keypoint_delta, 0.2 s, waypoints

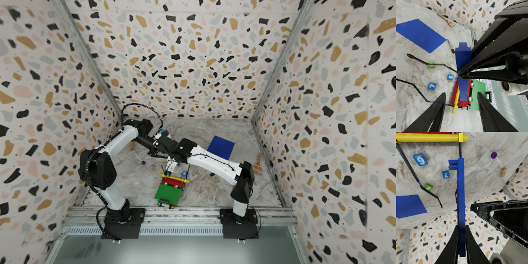R -102 639 397, -19 79 58, -93 -34 16, 12. L -146 660 395, 80 54 -26, 0 -43 -90, 55. Camera 872, 3 76 64, 100 -4 0

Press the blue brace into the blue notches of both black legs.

R500500500489496502511504498 L511508495498498494498503502
